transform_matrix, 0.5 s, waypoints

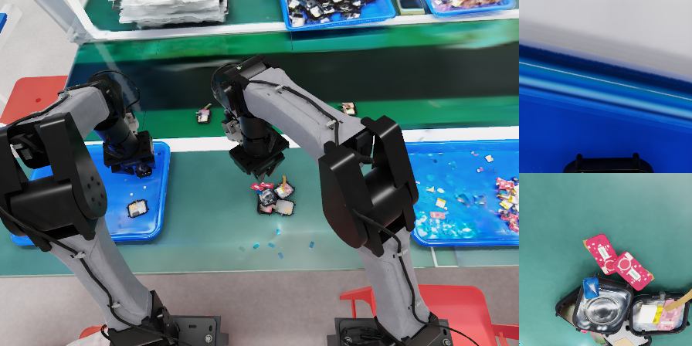R 313 28 85, -15 -4 -99, 63 -77 -7, 22. L 368 323 22, 0 0 -100, 28 -96 1, 50. Camera -3 0 702, 46 5 -89, 2 -100 -5
right matrix: 0.759 0.635 -0.147 0.313 0.637 -0.770 -0.037 0.028 -0.137 -0.066 -0.988 0.085; gripper: 0.022
left matrix: 0.961 0.278 0.003 0.368 0.278 -0.961 -0.005 0.323 0.002 0.006 -1.000 0.022; gripper: 0.050

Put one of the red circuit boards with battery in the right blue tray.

right matrix: 0.773 0.611 -0.170 0.308 0.615 -0.788 -0.032 0.041 -0.153 -0.080 -0.985 0.035; gripper: 0.021
left matrix: 0.998 0.057 0.036 0.368 0.057 -0.998 0.009 0.311 0.037 -0.007 -0.999 0.090; gripper: 0.051
